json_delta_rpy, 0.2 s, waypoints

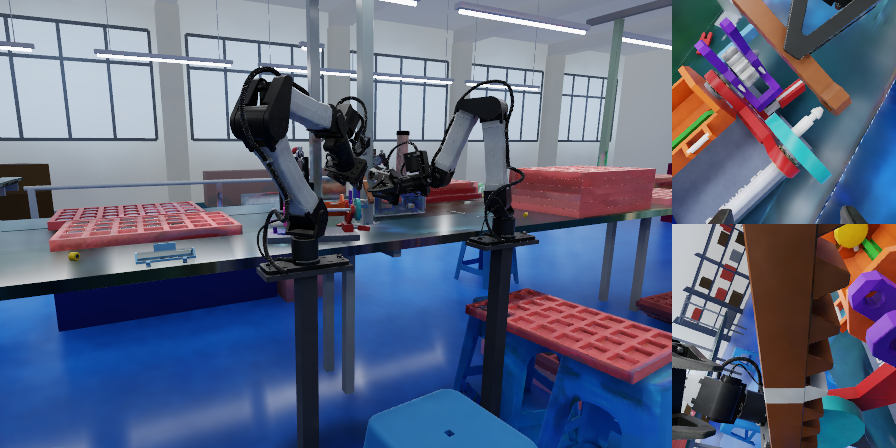R 245 -4 148, 6 99 -13, 46 -14 -88, 9. L 182 95 180, 53 -51 -68, -81 -53 -24, 47. Camera -882 649 288, 89 -42 -18, -43 -90 0

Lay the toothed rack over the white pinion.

{"right": {"position": {"x": 2.8, "y": 5.1, "z": 0.9}, "rotation": {"roll": 0.0, "pitch": 0.0, "yaw": -0.5}, "grip": 0.00}, "left": {"position": {"x": -0.2, "y": -0.2, "z": 0.3}, "rotation": {"roll": -0.1, "pitch": -0.1, "yaw": -0.1}, "grip": 0.51}}
